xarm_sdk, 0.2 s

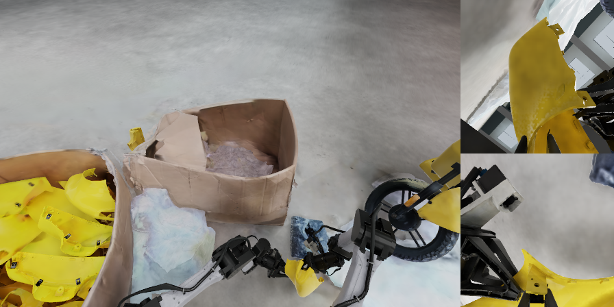R 256 -284 130, -1 62 -79, -5 -79 -61, 10. L 229 -234 115, -32 -92 -21, 54 -36 76, 14. Camera -41 24 1194, 67 4 -74, 6 -100 0
right.set_servo_cartesian([256.3, -283.7, 129.8, -142.1, 2.5, -1.9])
right.set_gripper_position(94)
left.set_servo_cartesian([229.3, -234.4, 114.8, 105.2, 37.8, -9.9])
left.set_gripper_position(130)

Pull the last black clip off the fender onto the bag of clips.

right.set_servo_cartesian([251.7, -294.7, 142.9, -142.3, 2.2, -1.8])
right.set_gripper_position(0)
left.set_servo_cartesian([229.2, -234.1, 114.6, 105.1, 37.7, -9.9])
left.set_gripper_position(0)
